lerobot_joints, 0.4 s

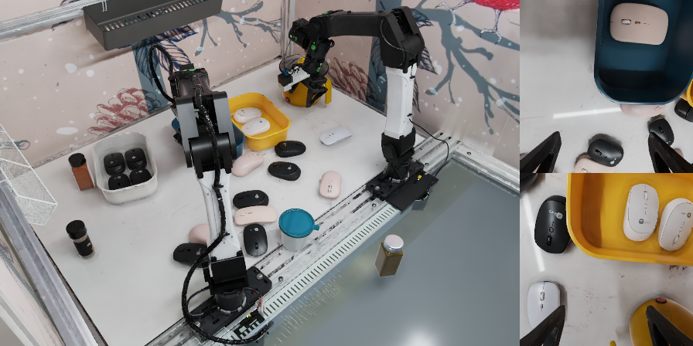R joints 0 101 84 -65 -13 -84, 355 -265 129, 13 23 -96, 99 -10 12, 82. L joints -28 107 92 -60 7 -28, 355 101 130, 16 -22 -96, -1 -98 22, 86. Camera -421 578 859, 55 -48 -68, -66 -75 -1
{"right_j1.pos": 0.3, "right_j2.pos": 101.0, "right_j3.pos": 83.9, "right_j4.pos": -64.6, "right_j5.pos": -12.9, "right_j6.pos": -84.0, "right_grip.pos": 86, "left_j1.pos": -27.6, "left_j2.pos": 107.5, "left_j3.pos": 91.8, "left_j4.pos": -60.1, "left_j5.pos": 7.0, "left_j6.pos": -28.2, "left_grip.pos": 91}

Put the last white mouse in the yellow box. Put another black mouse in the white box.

{"right_j1.pos": -12.6, "right_j2.pos": 85.5, "right_j3.pos": 58.9, "right_j4.pos": -63.1, "right_j5.pos": -13.9, "right_j6.pos": -92.8, "right_grip.pos": 87, "left_j1.pos": -57.1, "left_j2.pos": 116.7, "left_j3.pos": 102.6, "left_j4.pos": -69.2, "left_j5.pos": -21.2, "left_j6.pos": -77.1, "left_grip.pos": 91}
